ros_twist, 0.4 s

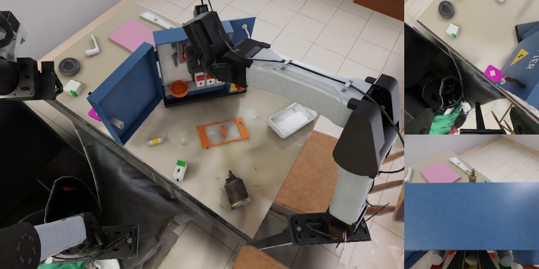R 449 17 210, 81 15 -57, 19 -98 0, 14. L 266 359 304, 46 2 -89, 2 -100 -1, 92. Camera -60 53 693, 46 -5 -88, -6 -100 2

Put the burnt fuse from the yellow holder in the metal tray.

right_twist: {linear: {x: -0.020, y: 0.006, z: -0.008}, angular: {x: 0.04, y: -0.28, z: 0.00}}
right_gripper: {position: 0.000}
left_twist: {linear: {x: 0.000, y: 0.000, z: 0.000}, angular: {x: 0.00, y: 0.00, z: 0.00}}
left_gripper: {position: 0.092}
